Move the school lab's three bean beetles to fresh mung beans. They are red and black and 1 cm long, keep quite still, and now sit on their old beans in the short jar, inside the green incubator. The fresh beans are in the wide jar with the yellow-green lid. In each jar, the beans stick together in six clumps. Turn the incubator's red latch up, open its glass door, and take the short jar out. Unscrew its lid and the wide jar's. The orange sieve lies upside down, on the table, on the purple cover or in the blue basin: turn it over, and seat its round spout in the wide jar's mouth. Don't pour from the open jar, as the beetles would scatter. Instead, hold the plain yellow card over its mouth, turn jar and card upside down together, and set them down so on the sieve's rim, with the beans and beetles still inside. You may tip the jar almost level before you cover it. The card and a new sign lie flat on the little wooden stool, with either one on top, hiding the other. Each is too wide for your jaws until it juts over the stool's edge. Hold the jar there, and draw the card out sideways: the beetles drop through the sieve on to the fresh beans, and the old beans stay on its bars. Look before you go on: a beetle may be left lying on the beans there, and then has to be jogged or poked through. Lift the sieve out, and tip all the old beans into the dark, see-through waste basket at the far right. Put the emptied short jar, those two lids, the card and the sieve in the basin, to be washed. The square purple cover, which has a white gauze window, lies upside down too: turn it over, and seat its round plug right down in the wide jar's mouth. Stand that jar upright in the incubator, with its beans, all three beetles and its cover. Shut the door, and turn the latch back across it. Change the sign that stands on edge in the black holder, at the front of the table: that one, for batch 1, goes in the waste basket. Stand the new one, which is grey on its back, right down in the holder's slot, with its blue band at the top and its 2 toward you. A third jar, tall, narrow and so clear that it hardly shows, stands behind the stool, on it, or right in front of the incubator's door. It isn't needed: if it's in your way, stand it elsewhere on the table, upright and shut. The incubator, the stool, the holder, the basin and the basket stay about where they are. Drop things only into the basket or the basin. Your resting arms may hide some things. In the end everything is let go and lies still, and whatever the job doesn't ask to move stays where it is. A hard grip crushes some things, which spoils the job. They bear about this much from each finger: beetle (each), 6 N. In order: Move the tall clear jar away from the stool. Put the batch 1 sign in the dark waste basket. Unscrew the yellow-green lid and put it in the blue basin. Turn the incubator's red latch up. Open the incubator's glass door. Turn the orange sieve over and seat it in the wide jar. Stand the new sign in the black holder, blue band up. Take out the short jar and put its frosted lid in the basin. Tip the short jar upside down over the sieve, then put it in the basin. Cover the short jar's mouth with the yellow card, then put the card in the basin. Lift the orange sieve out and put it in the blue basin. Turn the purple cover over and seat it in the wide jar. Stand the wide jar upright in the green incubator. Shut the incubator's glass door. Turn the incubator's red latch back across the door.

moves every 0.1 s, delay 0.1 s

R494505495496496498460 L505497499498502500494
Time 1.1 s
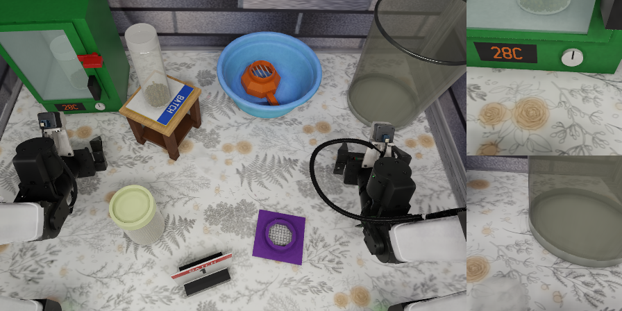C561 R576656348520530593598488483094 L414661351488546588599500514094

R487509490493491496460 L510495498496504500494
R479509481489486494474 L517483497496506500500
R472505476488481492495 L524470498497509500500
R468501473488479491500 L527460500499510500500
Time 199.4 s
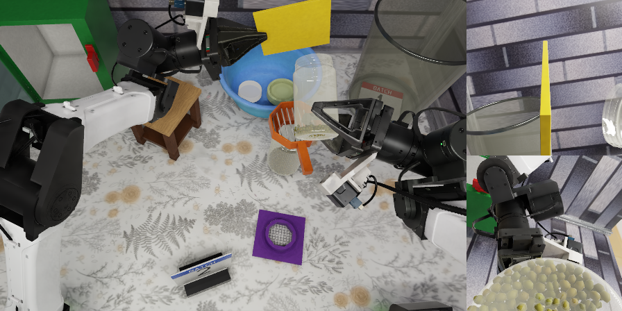C561 R529600327406488533499407463063 L515591359596473498504520402004

R501503502 L509505492515503499498
R501503502 L506508493511502499498
R500503501 L505510494508502499498
R500503501 L506512494506502499498
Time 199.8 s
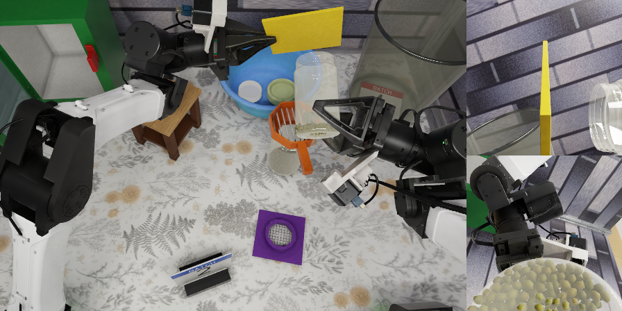C561 R529600327406488533499407463063 L517590355596472490500534406004

R500502501 L506513495505501500498
R499503502 L505511496502500500498
R498503503498501501490 L504510496499499500498
R498503502 L502510498
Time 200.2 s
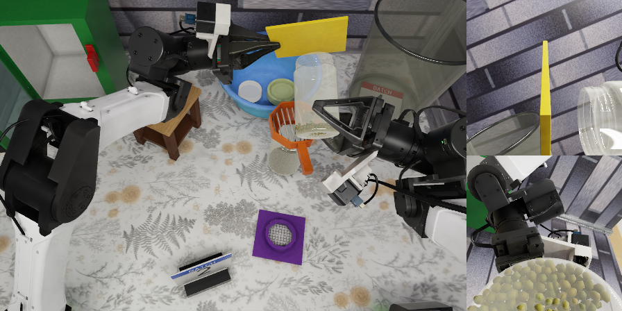C561 R529600327406488533499407464063 L519592353595472488499538407004

R499501501 L501505500
hold
L499497501
L499497501
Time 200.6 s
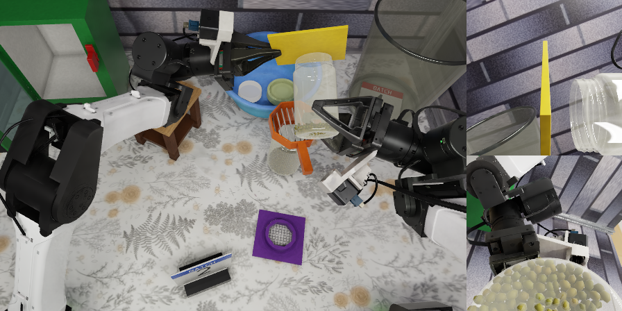C561 R529601328406489533499406465063 L520594353596473488498536407004

L499497501
L499497501
L499498501
L499497500
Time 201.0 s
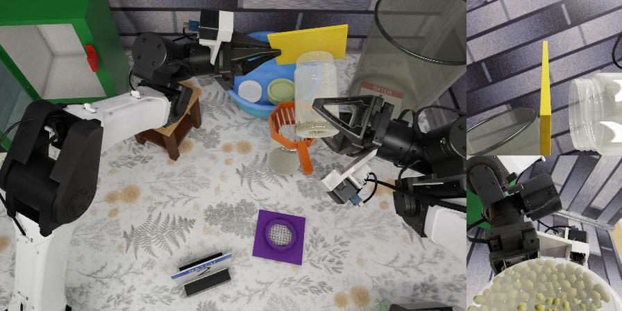C561 R529600328407488534499406465063 L520594353596473489499536407004

L499497500
R499501499 L499497499
R499501499 L499498499
L500498499
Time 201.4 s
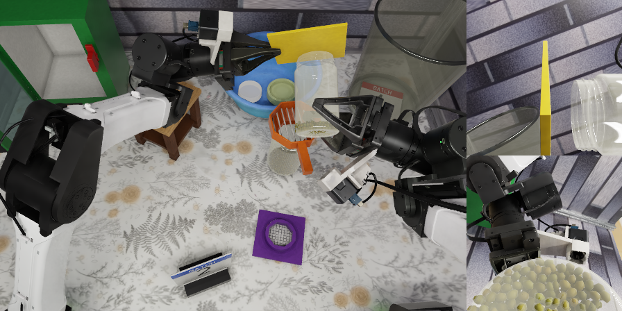C561 R529601328407488535499406465063 L519594353595472489500536407004

L500498499
L500498499
L500498499
L500498499
L500498499
L500498499
L500498499
L500498499
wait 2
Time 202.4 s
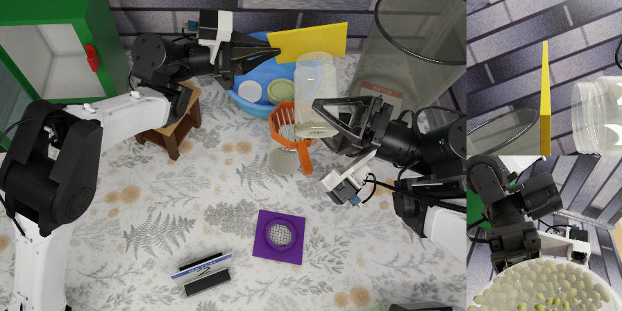C561 R529601328407488535499406465063 L519594353595472489500536407004

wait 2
L500501498
L500501495499500499498
L500502492
L501503490
L501503490499499499498
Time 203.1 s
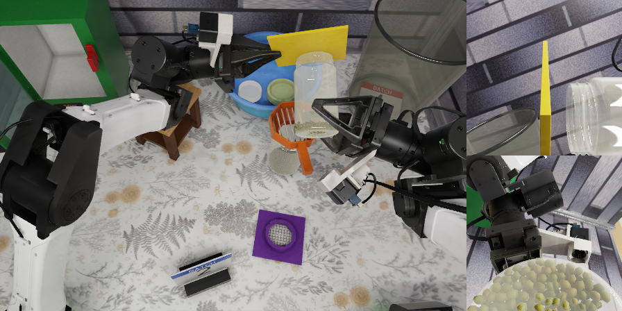C561 R529601328407488535499406465063 L520594351595472489500535406004

L500501493
L500501494499500499498
L499502495
L500505495499501500498
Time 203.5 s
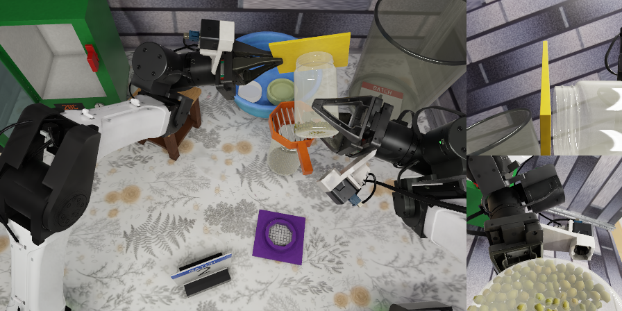C561 R529601328407488535499406465063 L520595349595471490500534406004

L500505496
L500502497
L499501498
hold
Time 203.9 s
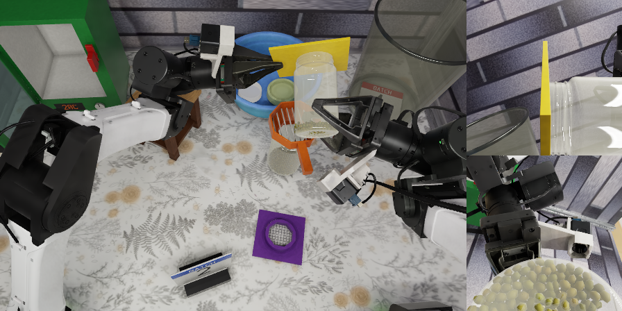C561 R529601328407488535499406465063 L520596348595472490500534406004

hold
R501499502498501501490 L501503495497502502498
R502498504495503501490 L503505491495504503498
R503497508492505503490 L504507487493506504498
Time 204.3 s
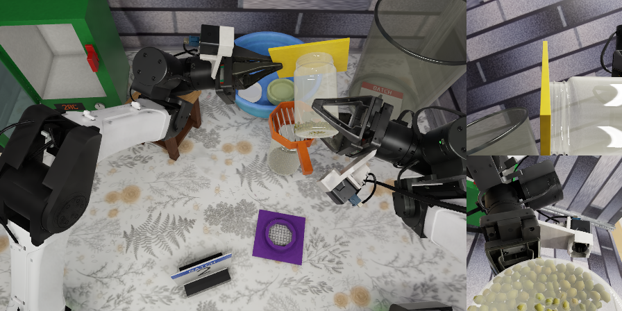C561 R529601328407488535499406465063 L520596347595471490500533406004

R505495512489508504490 L506509483492508505498
R506495514486509505490 L506511479490510506498
R508495516484511506490 L507511474490511507498
R508495515482510506490 L507509473489511507498
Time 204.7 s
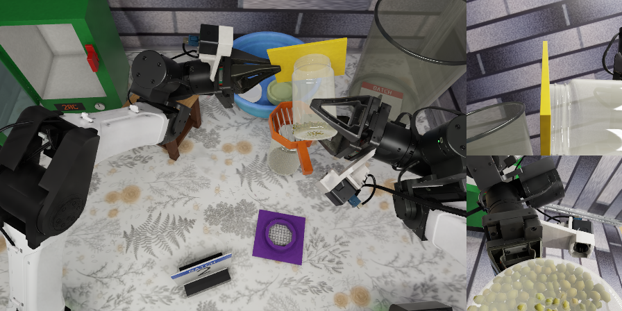C561 R528601328407490536500404473063 L519598347596472493500524403004

R508496515480510506490 L507508473488511507498
R508497516479510506490 L508506473487512506498
R508498517477510506490 L508505474486512506498
R508500517475510505490 L507504474486512505498
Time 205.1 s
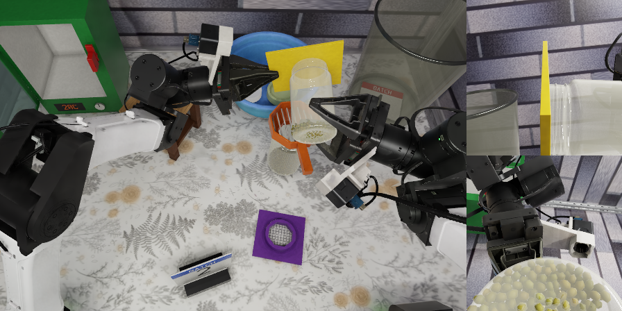C561 R528601327408493538503401488063 L519600346597474497499509400004

R508502517474510505490 L507503473486512505498
R508503517473510505490 L507501472486512504498
R508506517473510504490 L507500472486512504498
R508508517472510504490 L507499472486512504498
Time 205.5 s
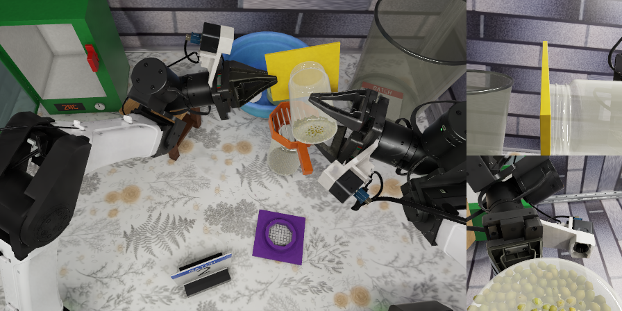C561 R527601327408497539506400507063 L519604346597477501498489401004

R508509517472510504490 L506496472487512503498
R508510517472510503490 L506494472487512502498
R508511517472510503490 L506492473488512501498
R508514518471510502490 L506491473488511501498
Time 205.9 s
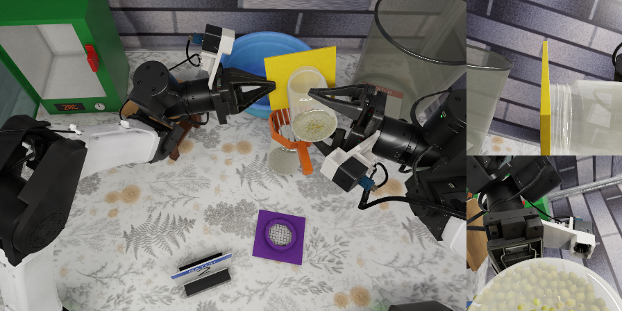C561 R527601328408503540509404526063 L518607346598480505498469405004

R508517519470510502490 L506489473488511501498
R507519518469509502490 L505489474488511500498
R507520517469508502490 L505487474489511499498
R506521515469507501490 L505487474489511499498
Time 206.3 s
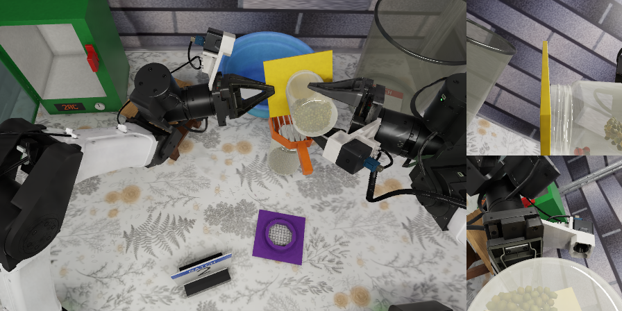C561 R527600329409508540511411544063 L518610346598484508499450413004

R505521513469505501490 L505484475490510498498
R505521513469505501490 L505481475491510497498
R505521512469505501490 L505480476491510497498
R506523512468505501490 L505479476491510496498
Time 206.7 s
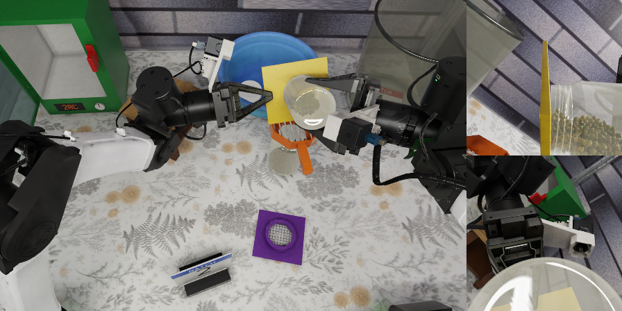C561 R527601332409515539513422561063 L518614346599488511500433426004

R507524511468505501490 L505478477491510496498
R508525511468505501490 L505477478492509495498
R508525511468505501490 L504475478492509495498
R507526511468505500490 L504474480492509495498
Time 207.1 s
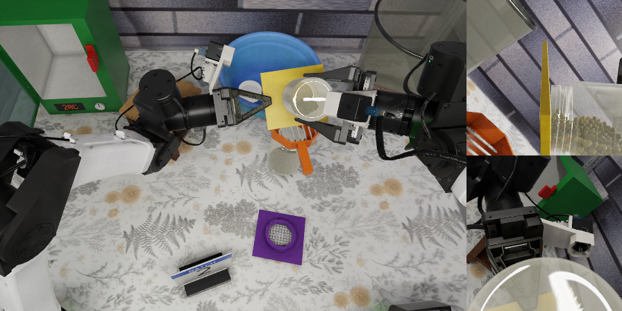C561 R527602334409521536515436575063 L518618346599492513501419441004

R507526510468504500490 L503472481493508494498
R507527510468504500490 L503473483492508494498
R507528509468504500490 L503475485492508494498
R507529508468505499490 L503478487491507494498
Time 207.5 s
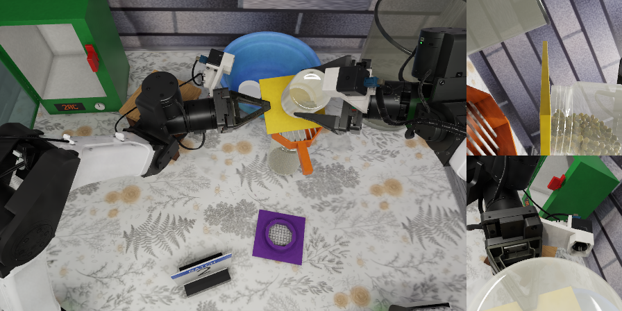C561 R527604338409527532516453587063 L518621346599496515502409458004

R506529507468504499490 L502480490491507493498
R506530507468504499490 L501480491492507493498
R506531507468504499490 L501479492493507493498
R505531506469504498490 L501480492494507493498
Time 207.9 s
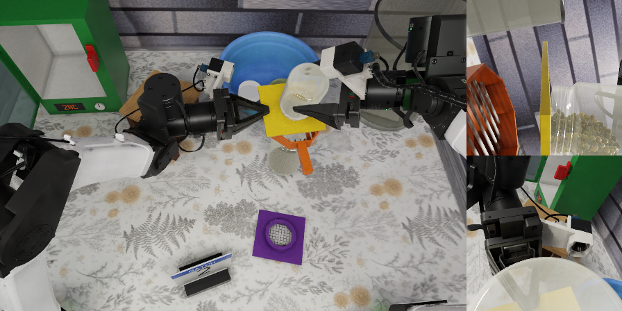C561 R527605341409531527517470594063 L518624346599499515503403478004

R505532505469504498490 L500480492495508493498
R505532504471504498490 L500479494496507492498
R505532504472504498490 L500480495497507492498
R506532503474504497490 L500479496500506492498
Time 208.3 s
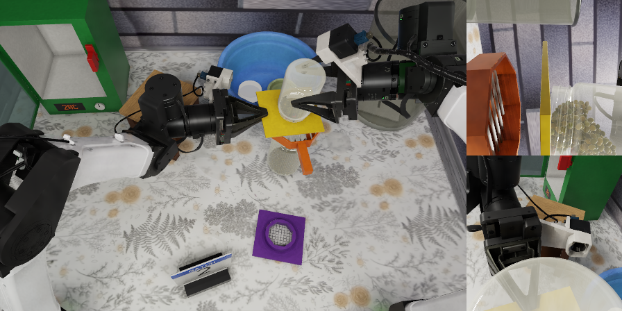C561 R526607345409535522518486597063 L517626346599502515503400495004

R506532503475504497490 L500479498501506492498
R506530501478503497490 L500478498504506492498
R506529500481503497490 L500476499507505492498
R505527499484503496490 L501474498510505492498
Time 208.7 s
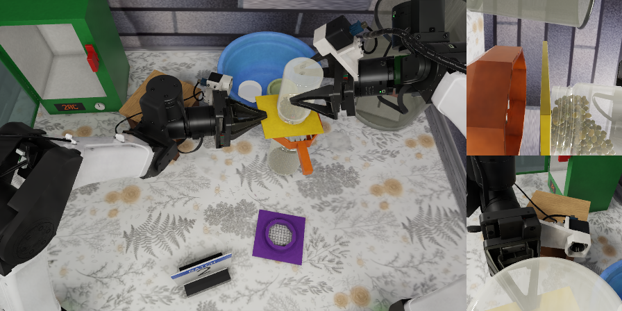C561 R526609347409537519519497598063 L517628346599503514503400506004

R505525498486503496490 L501472498512505492498
R504520498488502497490 L501478498510505493498
R504517498489502498490 L501483499509505494498
R504515498490501499490 L501487499507504495498
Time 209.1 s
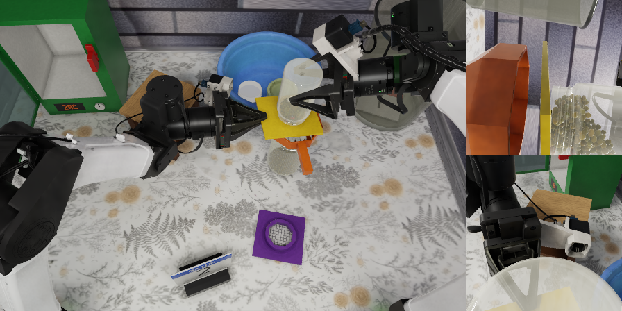C561 R526610347409537519519499598063 L517629345599504513503400508004

R503514498490501499490 L501488499507504495498
R503511498492501499490 L502489499507504495498
R503509499494501499490 L502490499507504496498
R502506500495500500490 L503492499507504496498
R501504499497500500490 L503493499506503497498
R501501499498500501490 L503494498506503497498
R501502500 L503494499506503497498
R502502500 L502494500506503497498
R502502499 L502494500506503497498
R501502499 L502494499506503497498
R501502499 L502494499506503497498
R501502499 L502494499506503497498
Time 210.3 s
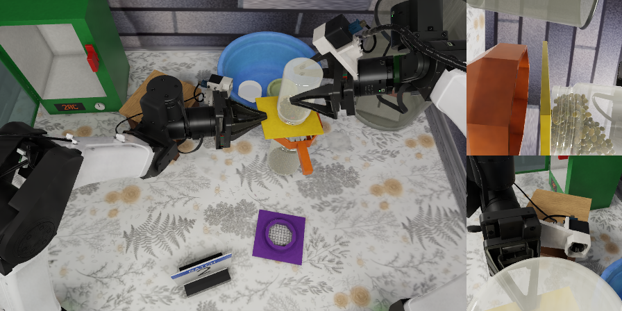C561 R526610347409537519520499598063 L517629345599504514503400508004

R501502499 L502494499505503497498
R501502499 L502494499504502498498
R501502499 L501494500503502498498
R501502499 L501495500
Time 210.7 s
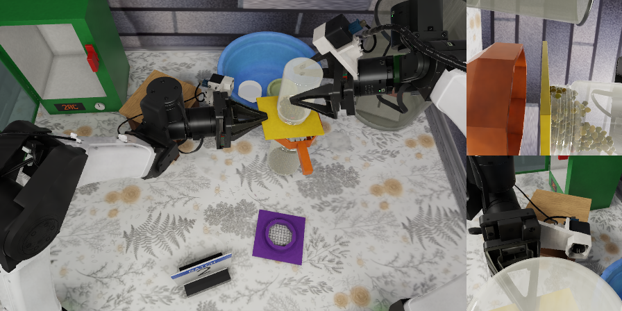C561 R526609347409537519520499598063 L517629345599502512501400505004

R501502499 L501495501
R500503499 L501496500
R500503500 L500496501
R500503500 L500496501
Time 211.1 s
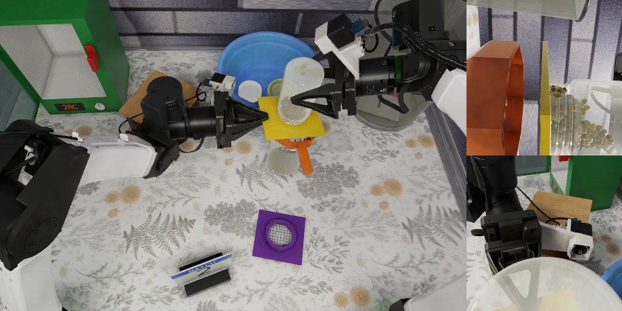C561 R527609347409536518519500598063 L518628345599501511501400504004

R500503500 L500497501
R500503500 L500496501
R500503500 L500497502
R500503500 L500497502
R500503500 L500497501
R500503500 L500497501
R500503500 L500497501
R500506501 L500499501
R501510502501499500490 L501501500502500499498
R501513502 L502505500
R501514502502499500490 L502508500
R501512502 L502507499
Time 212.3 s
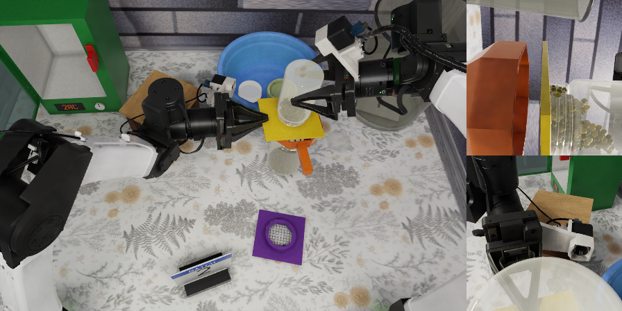C561 R527611347408535517519501598063 L518630345599501510501400505004

R501507501 L502502499
R500507501 L501502498
R500509500 L501504498
R500509500 L501504498
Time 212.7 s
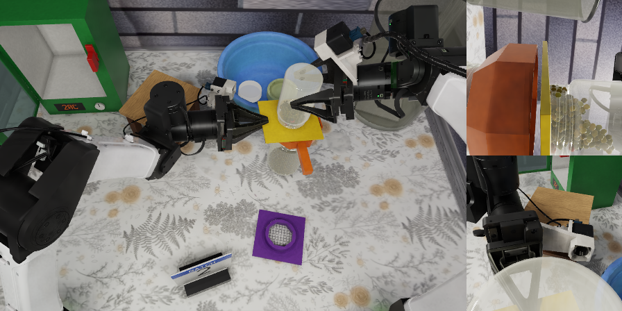C561 R527613347408535517519500598063 L518632346599501510501400505004

R500507500 L501504498501500499498
R500503500500500499490 L500504499500500500498
R500503500 L500503499
R500503500 L500503499
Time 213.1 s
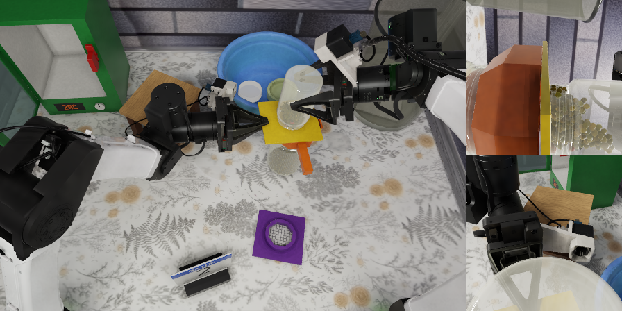C561 R527614347408535518519500598063 L518633346599501510500400504004

R500503500 L500503499
R501503500 L500503499
R501503500 L500503499
R501503500 L500503499
R500503500 L500503499
R501503501 L500503499
R501502501 L500503499
R501503501 L500503499
R500503501 L500504499
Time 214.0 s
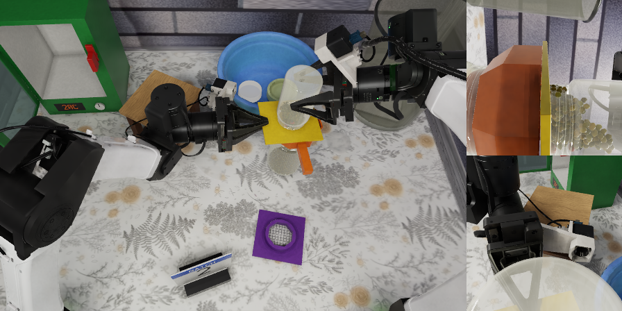C561 R527614347408535517518500598063 L518633346599501510500400503004

R500503500 L500504499
R500504500 L500505499
R500504500 L500505498
R500504500 L500504498
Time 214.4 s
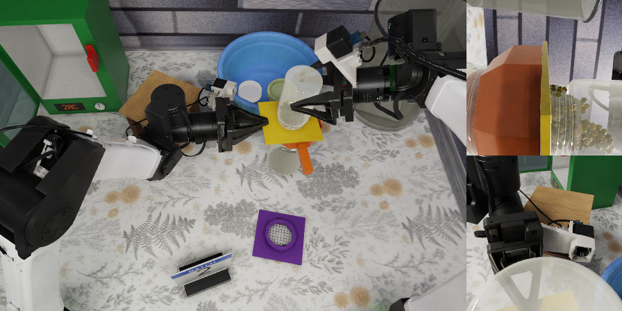C561 R527614347408535517518499598063 L518634346599500510500400503004

R500504500 L500504498
R500504500 L500504498
R501504500 L500504498
R501504500 L500504498
R501504500 L500504498
R500504500 L500504499
